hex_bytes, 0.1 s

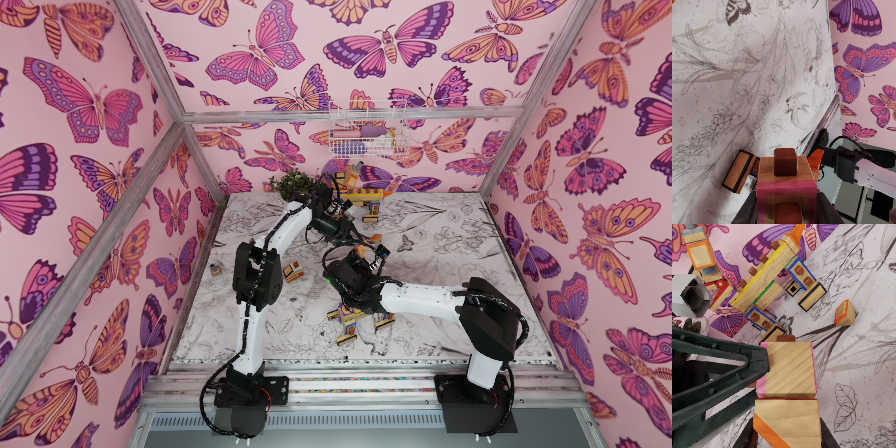R 53 744 461, 8 38 92, 70 64 -33, 31. L 55 731 504, 82 54 -18, 49 -83 -25, 31. Camera 908, -1 79 62, 100 2 0

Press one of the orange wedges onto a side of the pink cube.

78B7E87D481279E7DB7398677EA7FA81B85F87EFFF
